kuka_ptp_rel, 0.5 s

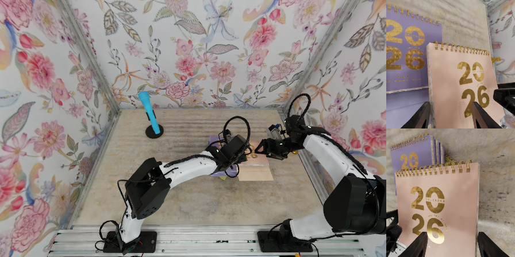R joints -6 89 71 -58 -26 3, 326 -261 148, 25 43 -87, -3 -89 -45, 60. L joints -57 116 91 -19 -10 -60, 323 -148 147, 53 -50 -68, -6 -83 56, 50. Camera -61 60 798, 64 0 -77, 0 -100 0

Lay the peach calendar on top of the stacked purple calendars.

R: PTP_REL {A1 9.33, A2 7.28, A3 7.77, A4 3.78, A5 3.05, A6 8.62}
R: GRIP(59.9)
L: PTP_REL {A1 7.50, A2 -3.94, A3 -5.93, A4 1.83, A5 5.41, A6 4.66}
L: GRIP(48.8)
